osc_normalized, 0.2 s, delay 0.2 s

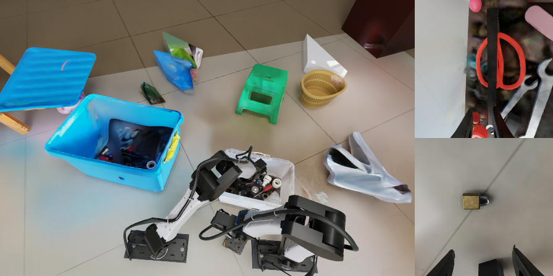R 59 -65 89, 1 -2 -100, 90 -43 1, 62. L 303 -37 46, 16 29 -94, -6 -95 -30, 20. Camera -107 45 1030, 57 4 -82, 7 -100 0

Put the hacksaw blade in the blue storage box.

[0.000, 0.000, 0.000, 0.000, 0.000, 0.000, -0.35, -0.001, 0.001, 0.003, -0.002, 0.000, -0.006, 0.55]
